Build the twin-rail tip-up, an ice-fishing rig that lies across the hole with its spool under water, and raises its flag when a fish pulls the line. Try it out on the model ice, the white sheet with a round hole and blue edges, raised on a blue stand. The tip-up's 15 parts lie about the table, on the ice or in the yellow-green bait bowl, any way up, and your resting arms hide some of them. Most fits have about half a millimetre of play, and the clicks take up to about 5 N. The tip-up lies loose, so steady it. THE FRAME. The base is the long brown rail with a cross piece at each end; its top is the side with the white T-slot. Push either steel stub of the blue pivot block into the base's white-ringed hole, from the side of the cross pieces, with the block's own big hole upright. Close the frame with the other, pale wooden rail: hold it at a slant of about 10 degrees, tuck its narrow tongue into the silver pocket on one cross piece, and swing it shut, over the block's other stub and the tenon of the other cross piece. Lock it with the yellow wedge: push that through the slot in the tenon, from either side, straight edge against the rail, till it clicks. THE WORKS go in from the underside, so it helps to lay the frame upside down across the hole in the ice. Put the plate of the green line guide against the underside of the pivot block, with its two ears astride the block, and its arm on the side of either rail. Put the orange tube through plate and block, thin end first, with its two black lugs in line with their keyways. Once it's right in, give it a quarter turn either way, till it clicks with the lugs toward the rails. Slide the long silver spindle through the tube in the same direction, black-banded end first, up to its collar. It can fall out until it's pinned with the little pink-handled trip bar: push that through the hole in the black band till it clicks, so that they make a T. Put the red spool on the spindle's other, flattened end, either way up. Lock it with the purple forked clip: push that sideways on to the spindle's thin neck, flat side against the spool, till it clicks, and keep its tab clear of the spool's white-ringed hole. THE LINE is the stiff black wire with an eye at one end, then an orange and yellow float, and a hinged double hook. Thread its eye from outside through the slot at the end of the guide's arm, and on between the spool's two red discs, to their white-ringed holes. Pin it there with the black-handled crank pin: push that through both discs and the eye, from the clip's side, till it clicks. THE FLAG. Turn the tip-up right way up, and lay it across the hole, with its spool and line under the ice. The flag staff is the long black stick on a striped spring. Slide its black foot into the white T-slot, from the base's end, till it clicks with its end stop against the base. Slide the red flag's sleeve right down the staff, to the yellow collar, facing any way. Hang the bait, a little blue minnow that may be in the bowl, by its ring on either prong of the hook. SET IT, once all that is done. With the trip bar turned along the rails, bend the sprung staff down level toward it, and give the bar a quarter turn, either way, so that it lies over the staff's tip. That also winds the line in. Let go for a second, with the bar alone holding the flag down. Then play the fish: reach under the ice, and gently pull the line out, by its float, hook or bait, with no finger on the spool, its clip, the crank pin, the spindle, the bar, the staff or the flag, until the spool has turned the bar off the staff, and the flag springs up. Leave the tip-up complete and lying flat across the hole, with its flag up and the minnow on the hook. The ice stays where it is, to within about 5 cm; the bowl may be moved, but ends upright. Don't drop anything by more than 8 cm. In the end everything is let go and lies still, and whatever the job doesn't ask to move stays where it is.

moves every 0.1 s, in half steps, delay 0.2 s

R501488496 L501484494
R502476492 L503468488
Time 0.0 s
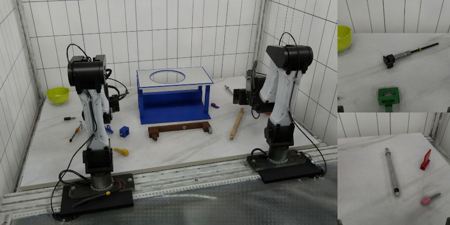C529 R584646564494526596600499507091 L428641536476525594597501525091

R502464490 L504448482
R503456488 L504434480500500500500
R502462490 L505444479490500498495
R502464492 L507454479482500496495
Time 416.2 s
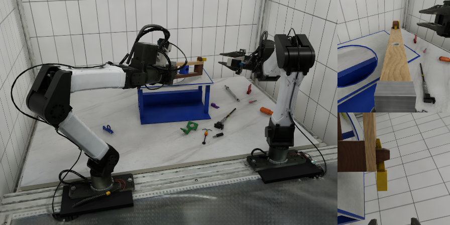C529 R552604560407497536512403521030 L503600511550526583587493451024

R509548459488500479500 L467464511507464440490
R507550452487500477500 L463464510508462438490
R504550448487500477500 L463464508508462438490
R496556444484502472505 L461466508508462438490
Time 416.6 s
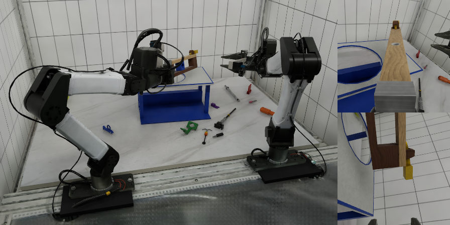C529 R553606553407506537502403522030 L501599512542516589589475463024

R490562442480504469505 L459466507506462438490
R485574439476506462500 L457472507506462438490
R478580434475506455500 L459478507503464439490
R480586434475506449500 L459488507503464441490
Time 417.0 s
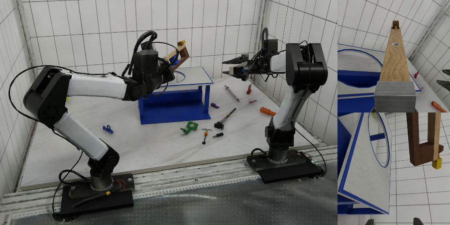C529 R553611543410521538489404527034 L497594512528504596584451477024

R488588436473506445500 L461494508501464443490
R491588441474506443500 L462500506500466445490
R492582443476506441500 L462500504500466445490
R491572451480504442500 L462500504500466445490
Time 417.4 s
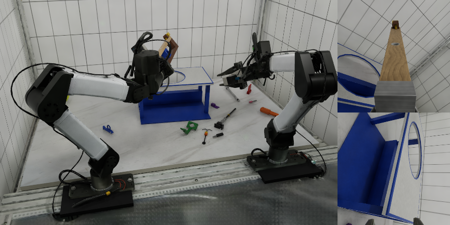C529 R548622531418546534467414538034 L493592513513498599571431489024

R489562457484506443500 L465502502500466447490
R487556464488508442505 L467500503500466447490
R487554468488510442505 L467494503502466447490
R485552476490512442500 L471488502503470449490
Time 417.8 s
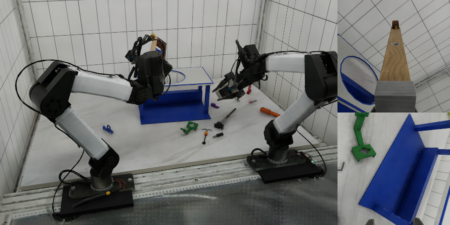C529 R544632520433570526443430543036 L488593513497497600555416499024

R484550482490516442500 L471490500502472453490
R479548485492516443500 L477494501501476461490
R476546488492516445500 L481502502499480469490
R470546489494516445500 L489510502498486483490
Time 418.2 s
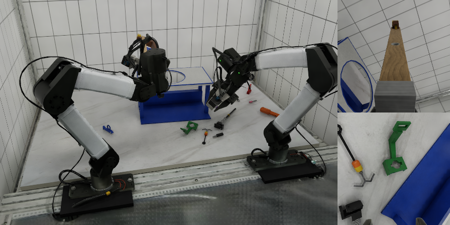C529 R539641514456587521425451545038 L484589513483497598533406503024

R466544488494516445500 L496518501495492493490
R456542494498514446500 L500518502494496499490
R454538502499512451500 L502516502
R468528505501510461500 L502514502495498503490
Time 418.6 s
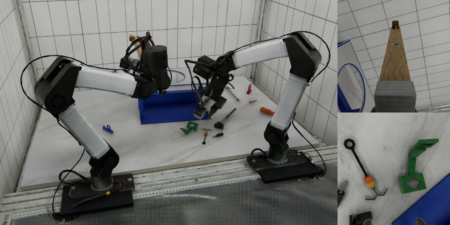C529 R533647511479596518417473548038 L483589513478498597524403503024

R475522509501508469500 L502512502495498503490
R484516509500506473500 L502512502495498503490
R479516510499504477500 L502512502495498503490
R480518506499502479500 L504512501495498505490
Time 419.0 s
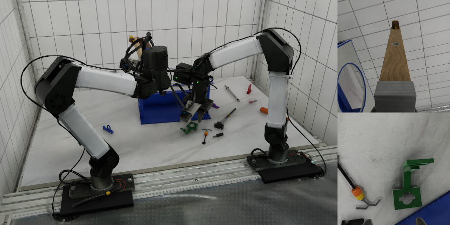C529 R524652513497598519415487552038 L483589513478498597523403504024

R485518503498502481500 L504510501495498505490
R487516501498500483500 L503510503497498505490
R489516502497500485500 L503510503497498505490
R490516500497500485500 L502512502497498505490
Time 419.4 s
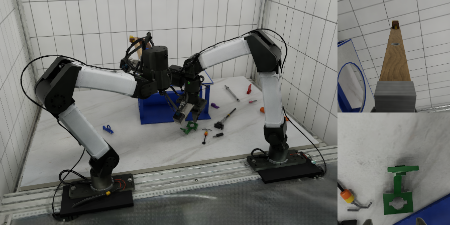C529 R521653515502598518416492553038 L483589513478498598523403504024

R490518500497500485500 L502512502495498505490
R490516498497500487500 L502510502495498505490
R495514495498498489500 L502512502495498505490
R499512494498498489500 L502510502497498505490
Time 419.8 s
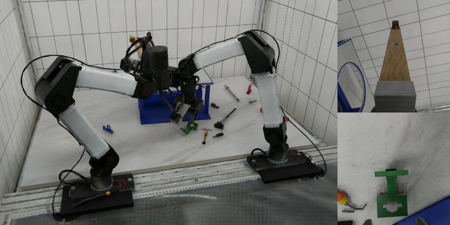C529 R519655516506598517416496554038 L483589513478498598523403504024

R502510492498498489500 L502510502
R501510494498498491500 L502510502
R499510494498498491500 L502512502497498505490
R499510494498498491500 L502512502497498505490
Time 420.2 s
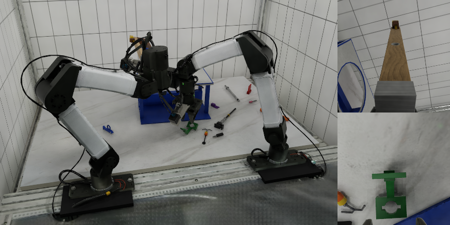C529 R519655516506598517416496554038 L483589513478498598523403504024

R499510494498498491500 L502510502
R499510494498498491500 L500510500
R499512494498498491500 L500508500
R499512494500498492500 L500510500
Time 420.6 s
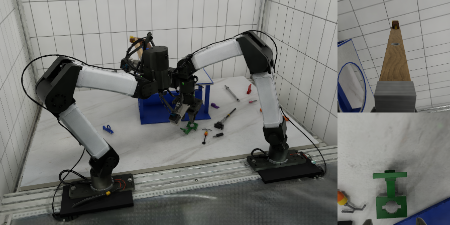C529 R519655516507598517416496554038 L483589513478499597523403504024

R499510496499498494500 L502510500
R501508496 L502510500
R501506496 L502510500
R501506496 L502510500
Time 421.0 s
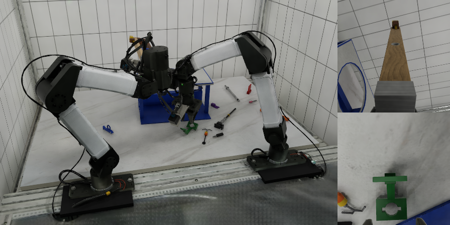C529 R519655516508598517415498553038 L483589513477499597524403504024

R501506496 L502510500
R501506496 L502510500
R501506496 L502508500
R501506496 L502508500
R500506498 L502508500
R500504498 L502508500
L502508500
L500508502
L500506502
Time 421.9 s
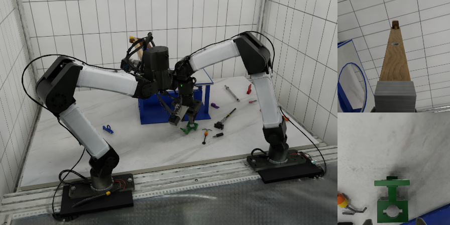C529 R519656515509598516415499553038 L483590513477499597524403504024

L500504500
L500504500
R501518504 L498504500
R505534507 L498504500
R505536507 L498504500
R506542508 L498504500
R506540510 L500504500
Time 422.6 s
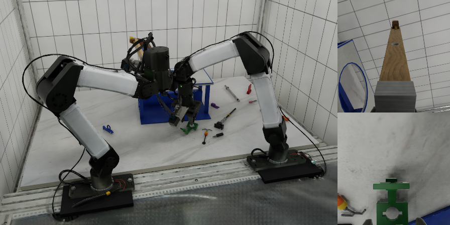C529 R519658515510598516415500553038 L483590513477499597525403505024

R506538512 L498504500
R506536510 L498504500
R504528509 L500504500
R506524510 L500504500
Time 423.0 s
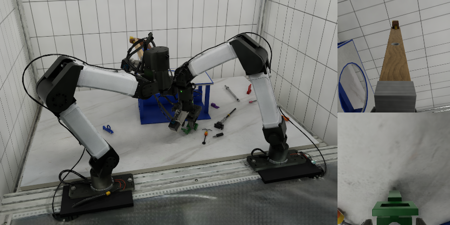C529 R519663515510598516415500553038 L483590513477499597525403505024

R506524512 L498504500
R510528510 L498504500
R510532510 L500504500
R510526508 L498504500
